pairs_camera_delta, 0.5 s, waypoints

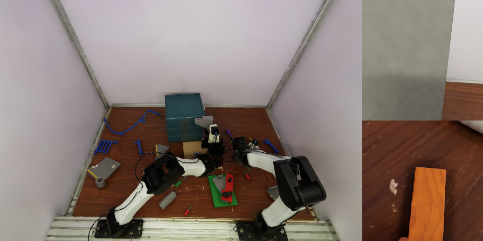R 352 214 939, 39 21 89, 73 52 -44, 30. L 146 50 892, -9 -77 63, 100 -8 5, 22. Camera 874, 0 -64 -77

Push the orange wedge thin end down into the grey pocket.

R: position x=-25 y=-35 z=-23 rotation rx=-8.3 ry=-7.7 rz=+13.7 grip=-30 | L: position x=+1 y=+3 z=+3 rotation rx=-0.5 ry=+0.3 rz=+0.8 grip=-22
